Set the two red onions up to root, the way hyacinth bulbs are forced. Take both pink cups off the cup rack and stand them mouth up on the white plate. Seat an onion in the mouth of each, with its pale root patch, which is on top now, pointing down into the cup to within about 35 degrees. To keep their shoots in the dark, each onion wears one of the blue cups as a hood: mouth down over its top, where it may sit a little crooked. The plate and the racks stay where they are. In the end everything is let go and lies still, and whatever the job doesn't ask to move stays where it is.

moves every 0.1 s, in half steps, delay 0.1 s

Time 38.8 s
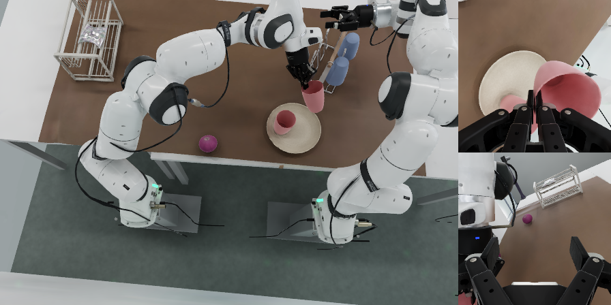C572 R580721445400509495499542591082e623672341 L572754394532586460555449434006e451686353

R498498496 L529546442561556533494
R498498496 L519546440557554530494
L507550455546546524494
L497552468536538521494
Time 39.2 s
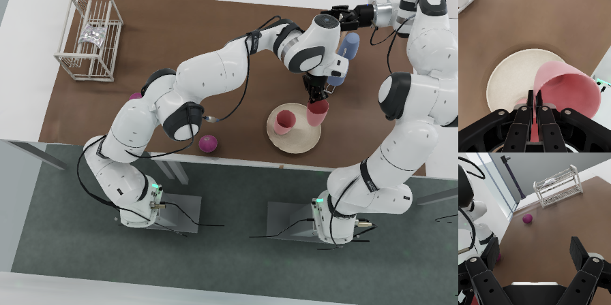C572 R580720445401509495499542591082e623671341 L578760382510598483539480410006e461691345

L489558491523526516494
L484566505515516513494
L483566513511510509494
L485564515508508505494
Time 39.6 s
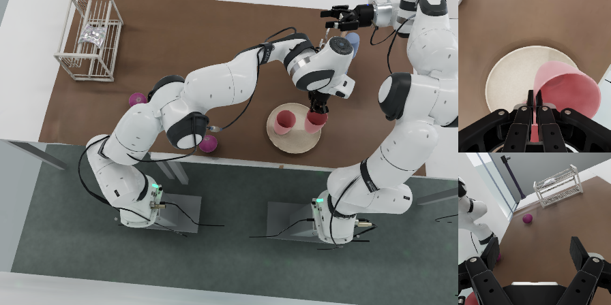C572 R580720445401509495499542591082e623671341 L579766378503600493529492405006e465692341

L487550511506508506494
L489538507506508504494
L489524507506506504494
L489518507506506504494
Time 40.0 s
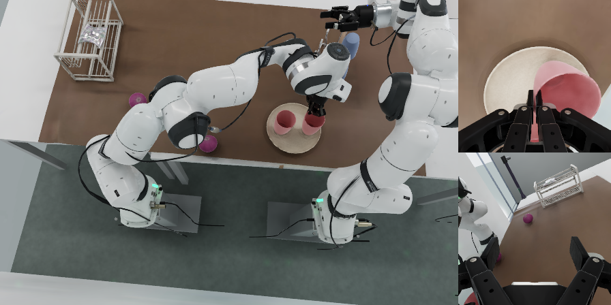C572 R580721445401509495499542591082e623671341 L579772379502600493529493404006e465693342

L487514507504506504494
L487512507504506504494
L487512507504506504494
L487512507504506504494
L489510507504504504494
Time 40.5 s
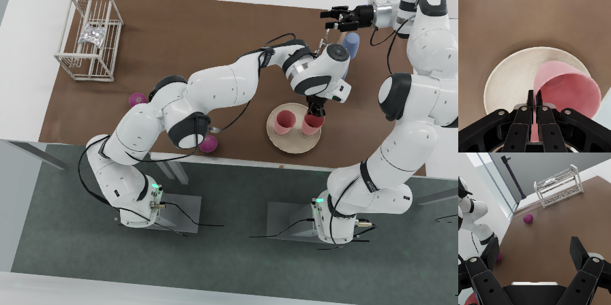C572 R580720445401509495499542591082e623671340 L579773379502600494528494404006e465693342

L492506505
L494502502
L494502500
L494502500
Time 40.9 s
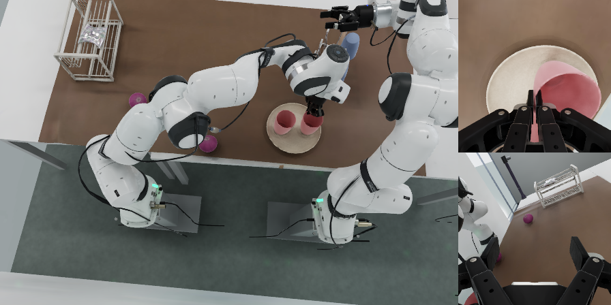C572 R580720445401509495499542591082e623671340 L578774380501600495527495404006e465693342

L496502500
L496502498
hold
hold
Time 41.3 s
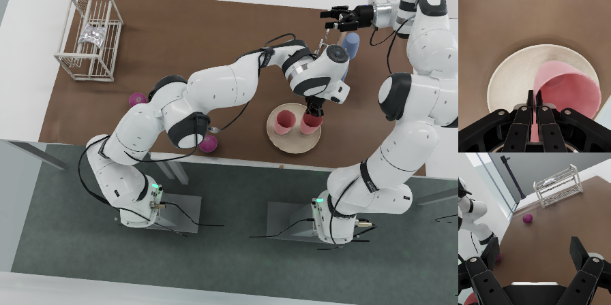C572 R580721445401509495500542591082e623671340 L578774380501600495526495404006e465693341

hold
hold
hold
L500502498500500500540
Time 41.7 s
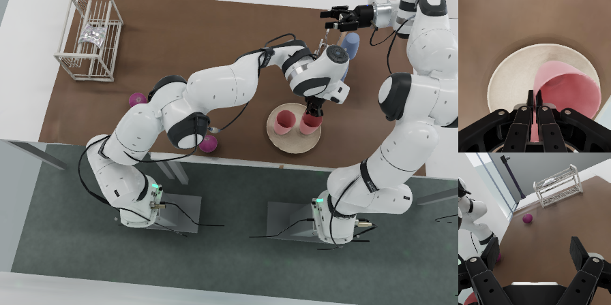C572 R580721445401509495500542591082e623671340 L577774380501600496526496404006e465693341

L500500500500500500540
L500500500500500500540
L504496500500500500540
L508482499500500498540
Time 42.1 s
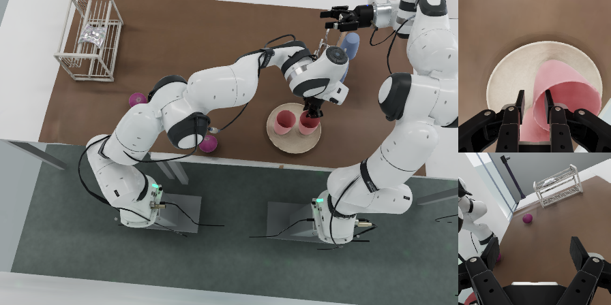C572 R580721445401509495500542591082e623671340 L577775380499600496526496404034e465693341

L508474499500500498540
L504450500500498498535
L500428500498498500523
L473422494494488504511
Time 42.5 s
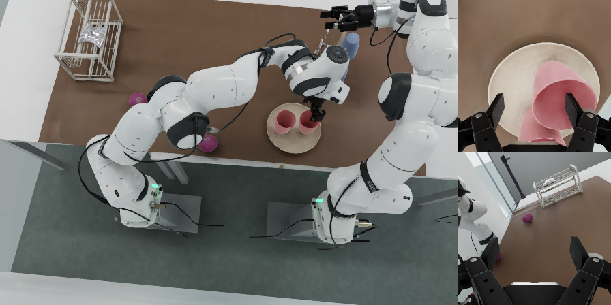C572 R580721445401509495500542591082e623671340 L577772380501600496526496404081e464692341

L449426488491480509500
L406456477483464513500
L371486466475452518500
L336514457468442521500
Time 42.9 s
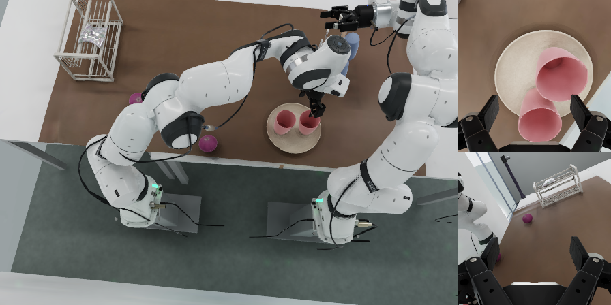C572 R580721445401509495500542591082e623671340 L572763380498600496533497406087e462688340

L316528452466436523500
L305530447466432523500
L305528443466432523500
L311528439468430521500
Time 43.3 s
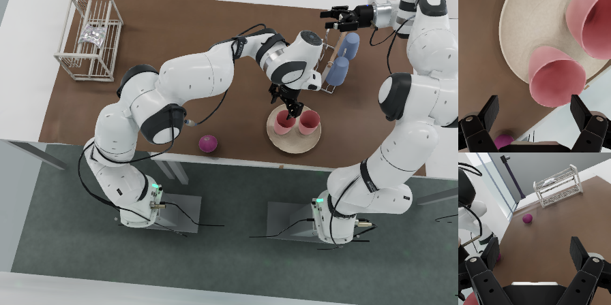C572 R580721445401509495500542591082e623671340 L544768376488597477563490423087e448676339

L319528438470430520500
L325528438471430518500
L329526439471430518500
L333526441471430518500
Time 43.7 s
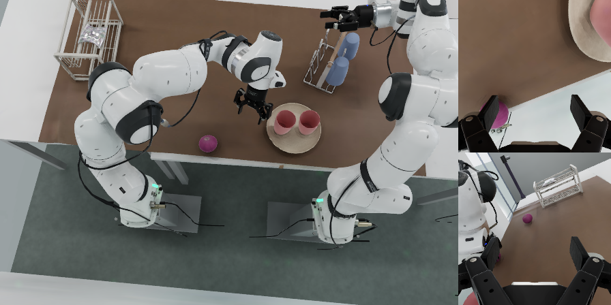C572 R580721445401509495500542591082e623671340 L515774369486590459586491450087e434667334

L335524445471430518500
L356520449475436516500
L372516452477440514500
L415506461485454509500
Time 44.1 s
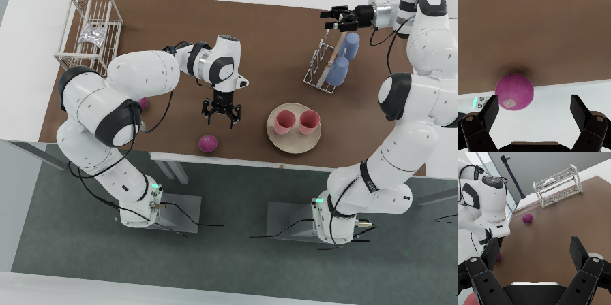C572 R580721445401509495500542591082e623671340 L488780363491582443598497481087e422662329

L447498470488464505500
L486490479494478502500
L511488487498486498500
L524486494500490498500
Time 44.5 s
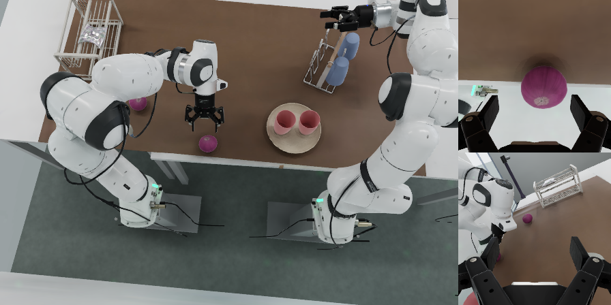C572 R580721445401509495500542591082e623671340 L475782359496578437600502496087e416660326

L526486496500492496500
L526486498500492496500
L526486498500492496500
L522488498500494498500
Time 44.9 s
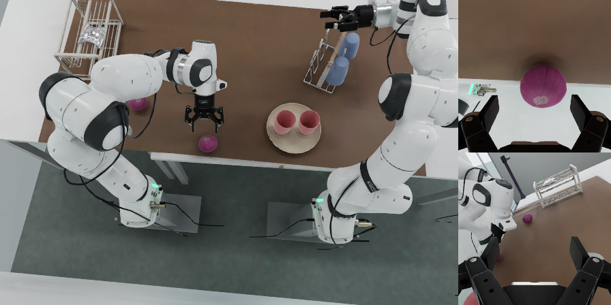C572 R580721445401509495500542591082e623671340 L476782359497578437600502498087e416660325

L516490499
L510492501
L504496504
L500498506
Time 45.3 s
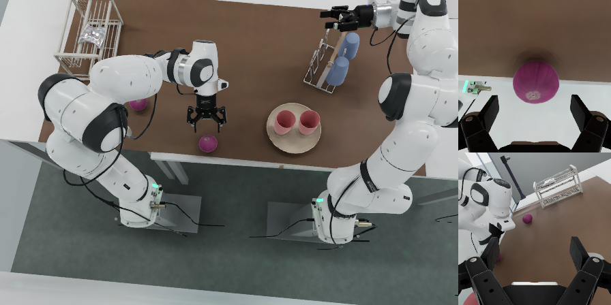C572 R580720445401509495500542591082e623671340 L478781358499578438600501500087e416660324

hold
hold
hold
hold
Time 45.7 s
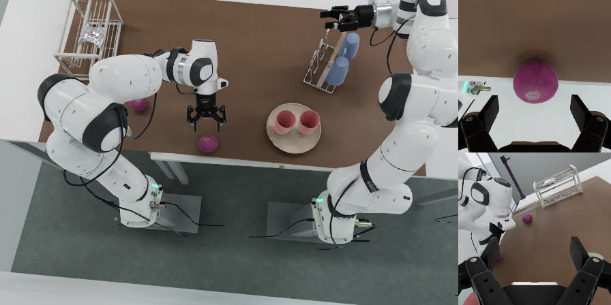C572 R580720445401509495500542591082e623671340 L478781359500578438600501500087e416660324

hold
L500506494
L499510492
L501522482
L500534474
L499548464
L499560458
L499560456
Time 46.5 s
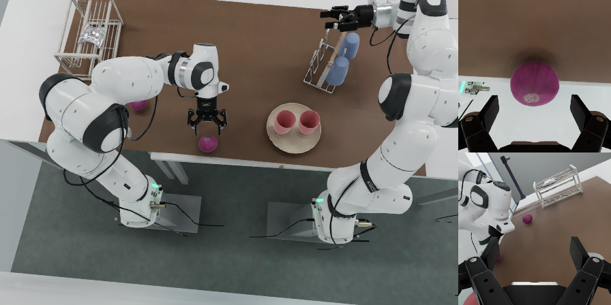C572 R580720445401509495500542591082e623671340 L479783356499578437600501500087e416660325

L499558458
L499546468
L500536476
L499526484
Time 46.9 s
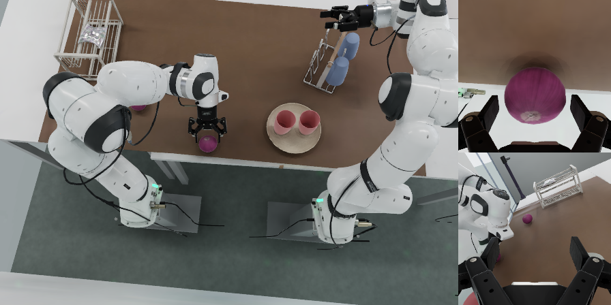C572 R580720445401509495500542591082e623671340 L479790350499577437600502501087e417660325

L499518490
L500516494
L502514494
L502514494
L502514494
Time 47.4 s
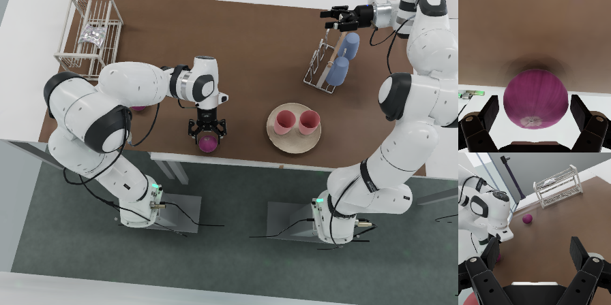C572 R580720445401509495500542591082e623671340 L478791350499577437600502501087e418660325

L500512494
L500508496
L498504500
hold
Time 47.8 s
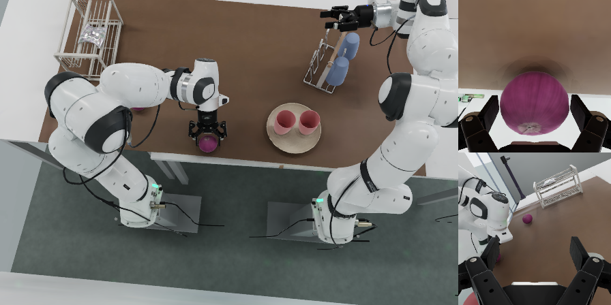C572 R580720445401509495500542591082e623671340 L479793348499578437600501500087e418660325

hold
hold
hold
hold
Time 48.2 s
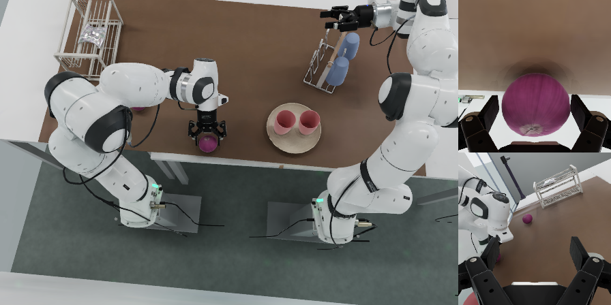C572 R580721445401509495500542591082e623671340 L478793349499578437600501500087e418660325

hold
R500500500500500500505 L502498500500500500460
R498500500500500500505 L502496500500500500460
R498500500500500500505 L500496500500500500460
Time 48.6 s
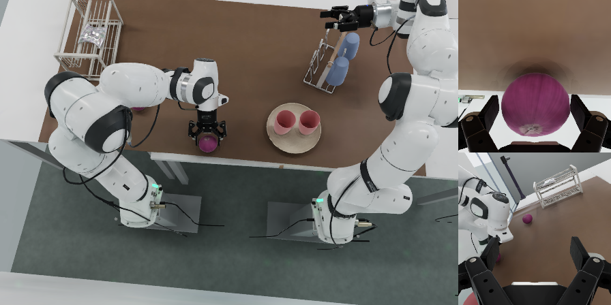C572 R580721445401509495500542591085e623671340 L478793349499578437600501500080e418660325

L500496500500500500460
L500496500500500500460
L500496500500500500460
R488502497502500500500 L500486500500500500460
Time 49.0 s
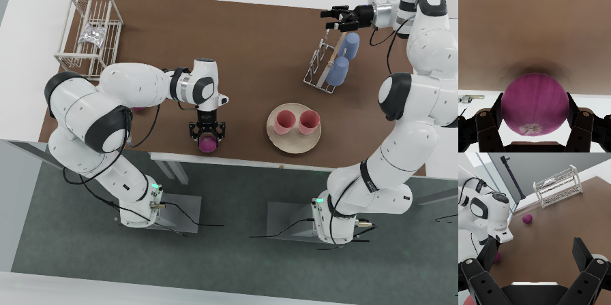C572 R580721445401509495500542591087e623671340 L478793349499578437600501500071e418660325

R477502492504500502500 L500474500
R442506480512502503500 L502440506500500496490
R411510469518502503500 L505406510500498494490
R374512450524502504500 L513378535504496480490
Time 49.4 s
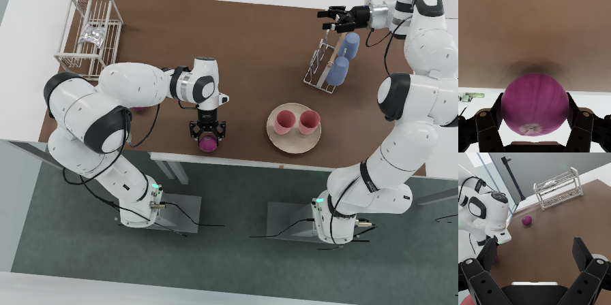C572 R575722445400507496499538592087e621671340 L479790349500578437600500499071e417660324

R350508434528504504500 L519362557508492469490
R339506422530504504500 L527364590512488449490
R339506418532506503500 L535372614515486435490
R343506418534506503500 L541384633516484425490
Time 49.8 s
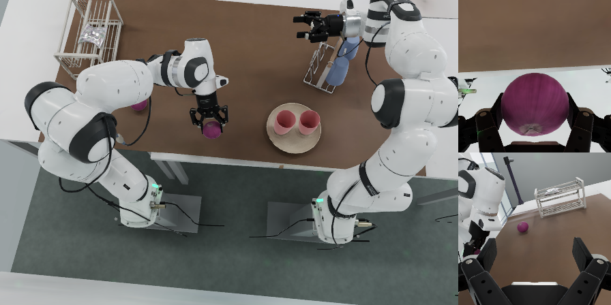C572 R552725439400503496497525597087e615667336 L485772359517579441598481503071e410659318

R347508420534506503500 L543394643516484421490
R366508426530504502500 L550402651518484418490
R383506435528504502500 L554406654520484418490
R418500452522504500500 L557410658520484420490
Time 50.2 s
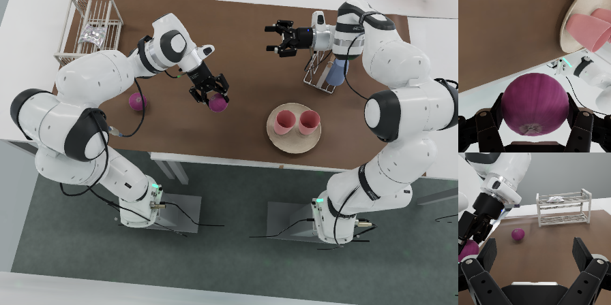C572 R526728429400500498498509600087e608664330 L493754380556567450579440508071e405658317

R447494466516504501500 L559416660520486420490
R478490480510504499500 L561418658518488422490
R499486488508502499500 L560420656518488422490
R507484491506502500500 L559430640515490433490
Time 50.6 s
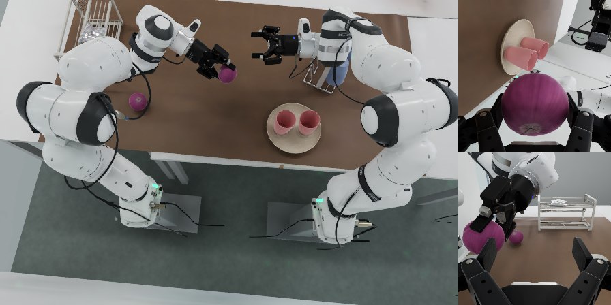C572 R516729425400499499499502600087e606663328 L503738402585539464544411507071e408660325

R507484491 L558442622514494443490
R507484491 L555460588511498459490
R507484491 L555472564508500471490
R507486491 L555484536505502484490
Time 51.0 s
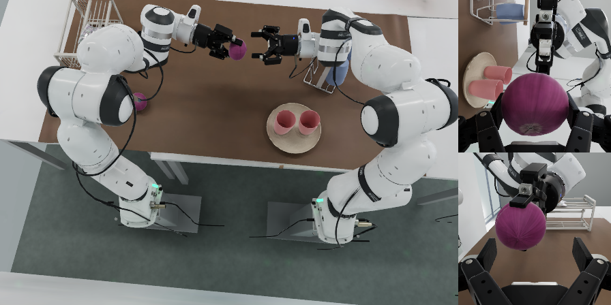C572 R516729425400499499499501600087e606663328 L512729419594515471516401502071e415663337

R508488493 L556490518501502490490
R506494496 L553494506
L550498504
L539502505
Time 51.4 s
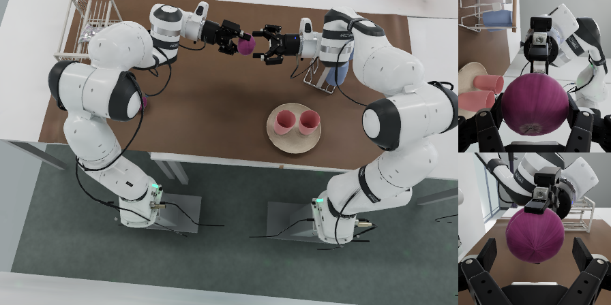C572 R517727423400500500500499600087e606662325 L519727422595510470510401501071e419665342

R498504504 L531504508
R498502504 L521504508
R498502504 L513504509
R498502504 L509506509
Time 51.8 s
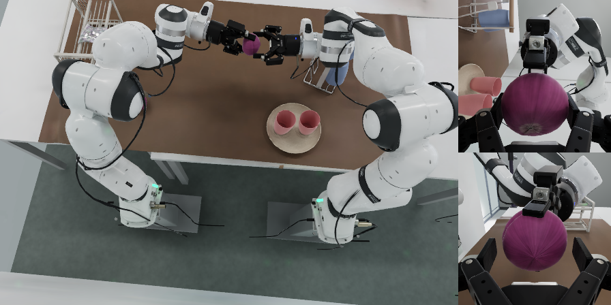C572 R517727423400500500500500600087e606662325 L523727421595509470510400500071e420666342

R498502504 L509506507
R498502504 L508504505
R498502504 L504502506
R498502504 L500500504
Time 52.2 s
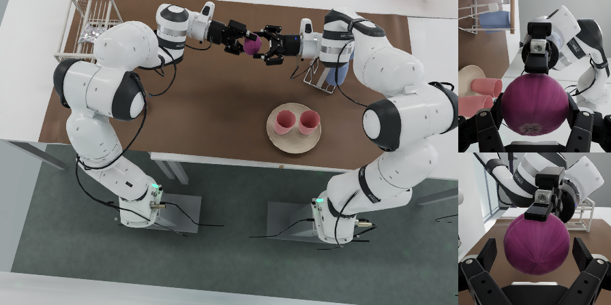C572 R517727423400500500500500600087e606662325 L524728422595510470510401500071e421666343

R498502504 L498500504
R498502504 L496498502
R498502504 L496498500
R498502504
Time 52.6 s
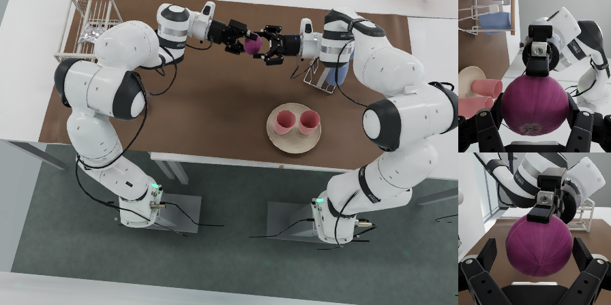C572 R517727423400500500500500600087e606662325 L524728423595510470510401500071e421666343

R498502504
R498500504
R498500504
R498498504
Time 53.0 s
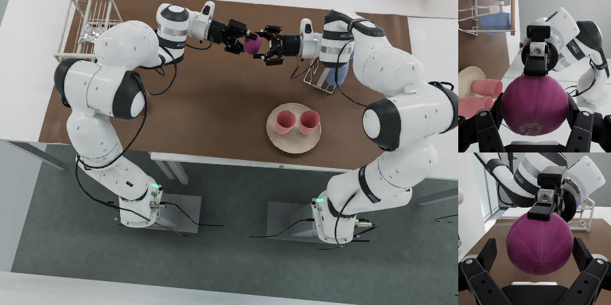C572 R517728423400500500500500600087e606662325 L524728423595510471510401500071e421666344

hold
hold
hold
hold
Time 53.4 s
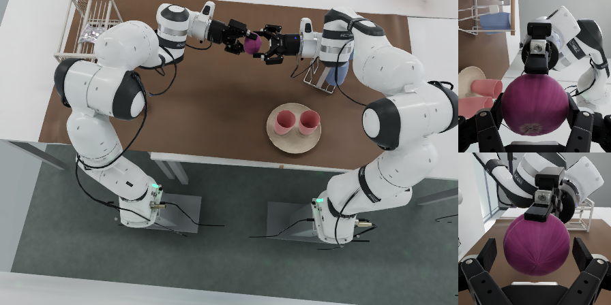C572 R517727424400500500500500600087e606662326 L524728423595510470510401500071e421666344

hold
hold
R500500496500500500460
R500500496500500500460
R500500496500500500460
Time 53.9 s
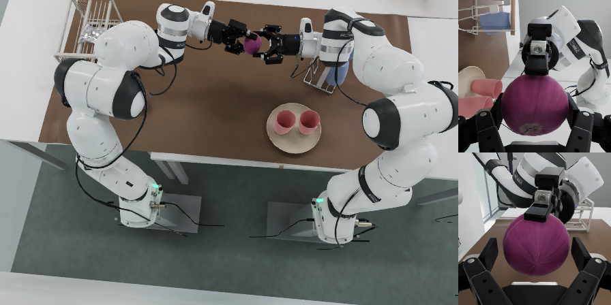C572 R517727424400500500500500600078e606662326 L524728423595510470510401501071e421666344

R498500494500498500460
R498500494500498500460
R498500494500498500460
R498500494500498498460
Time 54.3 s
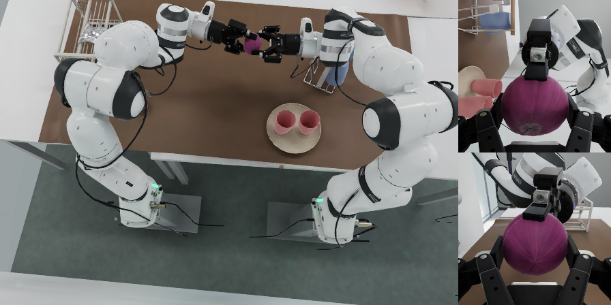C572 R518727425400500500500500600070e606662326 L524728423595509470510401501071e421666344

R498500494
R498500494
R498500494
R498500494
R498500494
R498500494
R498500494
R498500494
R498500494
R500500496
R500500496
R500502496
R500502496
R500502496
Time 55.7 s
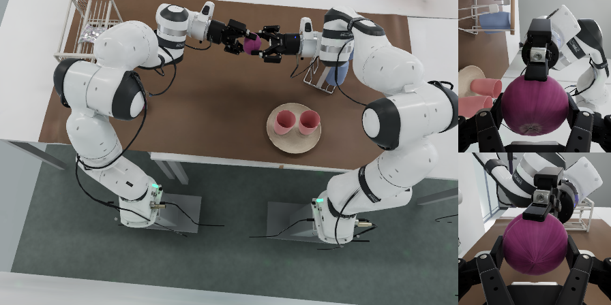C572 R517727424400500500500500600070e606662326 L523727423595509471510401501071e421666343

R500502496
R500502496
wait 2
L502500502500500502517
L500500502500500502517
L500500502500500500517
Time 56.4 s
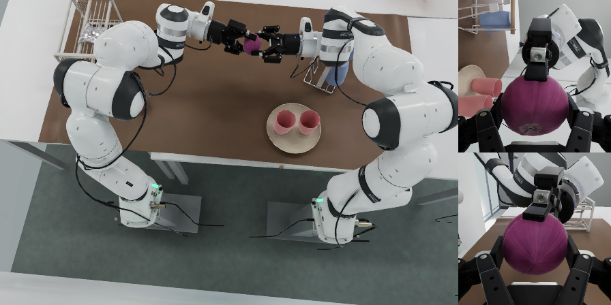C572 R517727424400500499499499600070e606662326 L523728422595509470510401501072e421666343

L500500502500500500514
R509496509 L487502507
R517496515498506502490 L477504512
R517496515498506502490 L443502521500500502500
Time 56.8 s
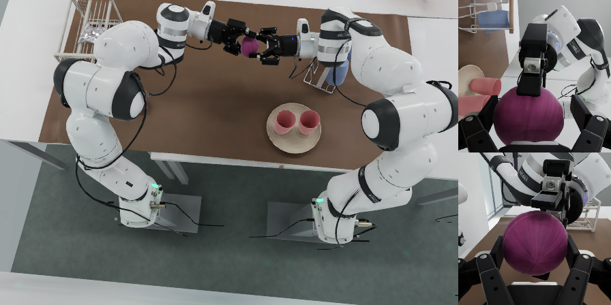C572 R515728422400501497497499600070e605662326 L524727422595509470510400500087e421666343

R515496515498506502490 L414502525500500504500
R518500501500506496490 L375514522503506516500
R521504488499504488490 L349526516506512526500
R543516461499502468490 L334546501509520541500
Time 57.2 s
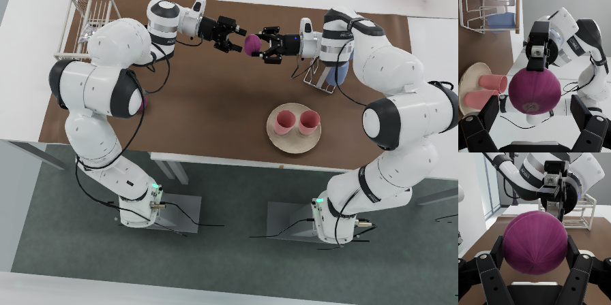C572 R518728424400502499499500600070e606662324 L512728425594514469515401499087e418666343

R565526435500500448490 L327562492514526553500
R593532408500500430490 L326574484515530563500
R610534391502502418490 L330578479517532567500
R619538380503502411490 L330580475517532569500
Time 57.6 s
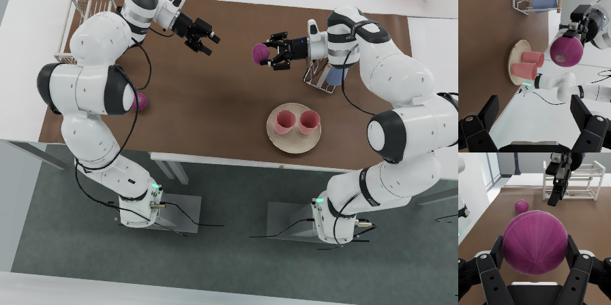C572 R528735416404528498498501600070e606659313 L486738424581543459541410487087e413665342

R623542376503504409490 L330582475515532569500
R623546378505504407490 L327582473515532569500
R623550380505502407490 L325584474515532569500
R621552384505502407490 L326584476517532569500
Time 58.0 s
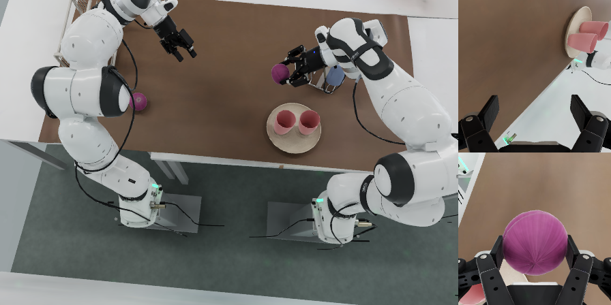C572 R547741399428569497499502600070e605657288 L459751420550573453568434469087e411663340

R623554386505500407490 L328586475519532569500
R620554392505500411490 L329590469519532569500
R618552394503500415490 L333590463519532569500
R599552410502500430490 L348584460517530563500
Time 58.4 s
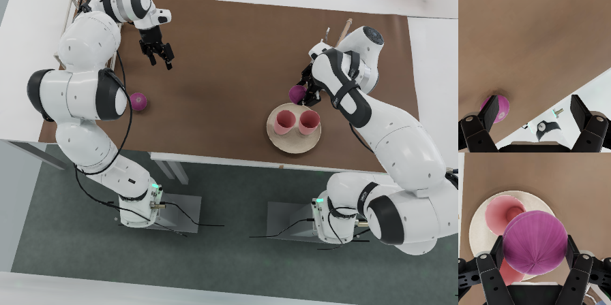C572 R564750383468595498500502600070e601662268 L431763419510589456581467451087e410662337

R584550425501500442490 L362576459517528557500
R558552449501498462490 L397558464511522543500
R538554469500498476490 L425542468508518531500
R521552486501496486490 L458524475505512518500
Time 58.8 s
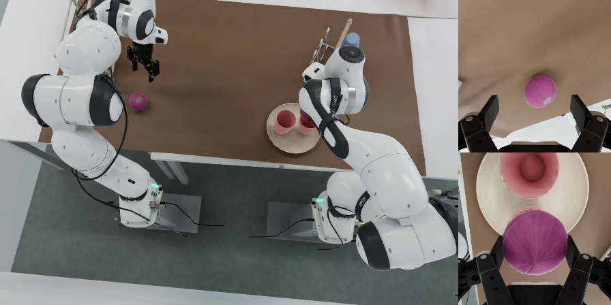C572 R575759372495600498501502600070e596668257 L411773416478591464579495439087e408661333

R512548499503496492490 L478514482503508510500
R506538504502496494490 L489508485500504504500
R500532506 L491506489
R494522506 L491506489
